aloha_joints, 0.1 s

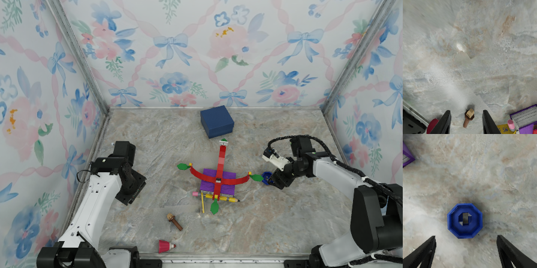R joints 7 89 53 -34 -16 -38, 323 -218 58, 28 31 -91, 73 -68 0, 74. L joints -1 68 56 -67 0 -60, 218 300 124, 16 -1 -99, 85 -51 14, 37. Camera -119 70 881, 62 0 -78, 0 -100 0
[-0.016, 1.188, 0.976, -1.177, 0.004, -1.042, 0.41, 0.118, 1.562, 0.932, -0.595, -0.277, -0.660, 0.81]

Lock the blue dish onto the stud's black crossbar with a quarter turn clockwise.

[-0.016, 1.188, 0.976, -1.177, 0.004, -1.042, 0.42, 0.138, 1.620, 0.906, -0.520, -0.277, -0.657, 0.82]
